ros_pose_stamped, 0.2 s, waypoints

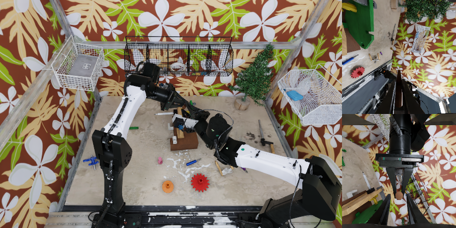R 359 18 331, 87 50 2, 22 -41 89, 33. L 394 23 326, -2 -90 -44, 23 -43 88, 10. Camera -125 85 874, 64 -1 -77, -1 -100 0
right_pose: {position: {x: 0.3594, y: 0.0180, z: 0.3315}, orientation: {x: 0.486, y: 0.506, z: 0.685, w: 0.199}}
right_gripper: {position: 0.0331}
left_pose: {position: {x: 0.3938, y: 0.0231, z: 0.3265}, orientation: {x: 0.842, y: 0.092, z: -0.067, w: 0.527}}
left_gripper: {position: 0.0099}

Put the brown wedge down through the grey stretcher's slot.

right_pose: {position: {x: 0.3586, y: 0.0201, z: 0.3349}, orientation: {x: 0.483, y: 0.504, z: 0.690, w: 0.191}}
right_gripper: {position: 0.0339}
left_pose: {position: {x: 0.3939, y: 0.0232, z: 0.3266}, orientation: {x: 0.842, y: 0.092, z: -0.067, w: 0.527}}
left_gripper: {position: 0.0000}
